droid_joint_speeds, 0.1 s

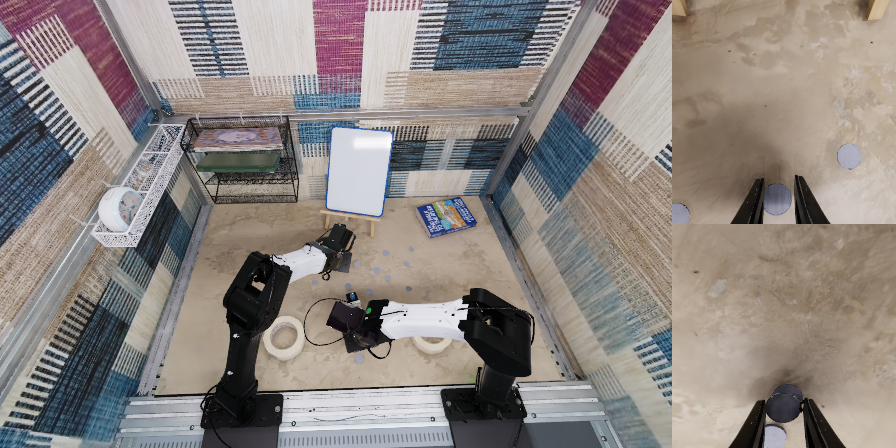R joints 66 104 63 -39 10 51, 166 0 29, 20 8 -98, 25 -97 -3, 24. L joints -34 120 79 -18 -9 -16, 431 49 32, 50 -16 -85, -28 -96 2, 23. Camera -120 55 908, 63 0 -78, -3 -100 -2

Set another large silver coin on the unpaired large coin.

[0.00, 0.00, 0.01, 0.00, 0.00, -0.03, 0.86, 0.00, -0.02, 0.01, -0.02, -0.01, 0.01, 0.76]
